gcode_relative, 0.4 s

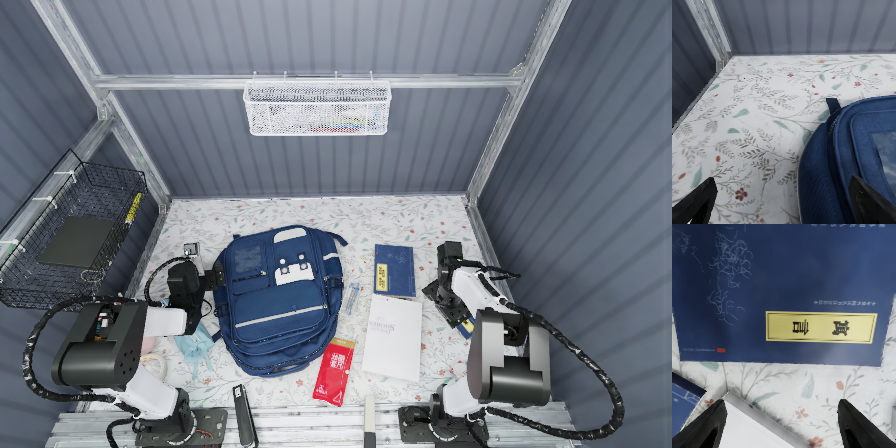R 264 -356 58, 10 -15 -98, -88 -48 -1, 77. L 401 339 87, 89 20 -41, 17 -98 -11, 93. Camera -114 -67 903, 63 0 -78, -1 -100 -1

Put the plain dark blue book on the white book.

T1 G91 G1 X-0.3 Y0.3 Z0.4 A0.0 B0.3 C0.0 S75.9
